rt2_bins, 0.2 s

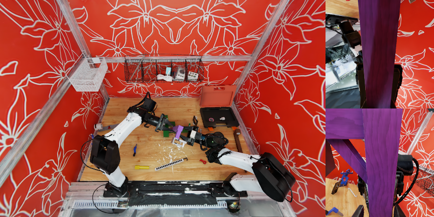R 223 -15 287, 26 93 27, 82 -36 44, 34. L 251 10 259, -28 -92 -26, 82 -38 43, 22. Camera -138 59 881, 65 1 -76, 0 -100 -1

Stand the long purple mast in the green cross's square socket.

0 129 132 130 128 128 128 169 128 128 128 128 128 128 255
